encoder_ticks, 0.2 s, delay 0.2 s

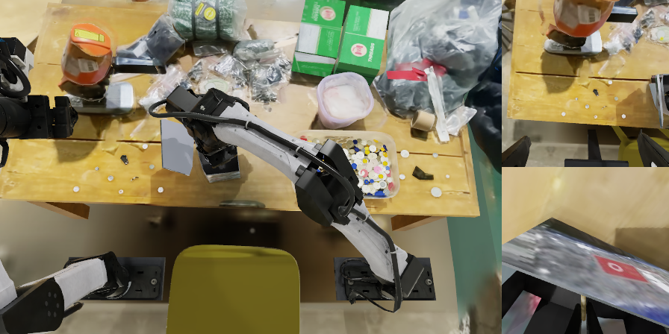R joints 54 143 130 -73 1 112, 299 91 35, 5 5 -100, -85 -52 -7, 3. L joints 13 77 98 -85 5 11, 267 359 300, 46 2 -89, 3 -100 0, 92. Camera -6 6 851, 32 0 -95, 0 -100 0
2657,3673,3523,1214,2060,3322,3,2200,2919,3165,1077,2110,2170,92

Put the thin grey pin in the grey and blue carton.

2652,3657,3495,1229,2056,3319,18,2200,2919,3165,1077,2110,2170,92
